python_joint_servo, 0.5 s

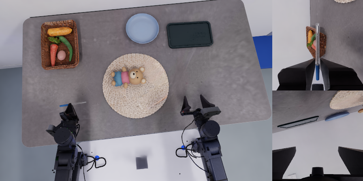R joints 2 4 0 -7 -1 14, 244 -287 128, 97 8 -22, -2 97 25, 88. L joints -6 26 12 -6 -8 -92, 264 306 153, 93 6 -36, -36 -2 -93, 7. Camera 134 16 1012, 20 -3 -98, -11 -99 1
right.servo_j([0.040, 0.067, 0.000, -0.130, -0.020, 0.239])
right.gripper.move(0.088)
left.servo_j([-0.108, 0.451, 0.212, -0.108, -0.139, -1.607])
left.gripper.move(0.007)

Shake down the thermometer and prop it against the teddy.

left.servo_j([-0.115, 0.452, 0.220, -0.111, -0.147, -1.256])
left.gripper.move(0.000)
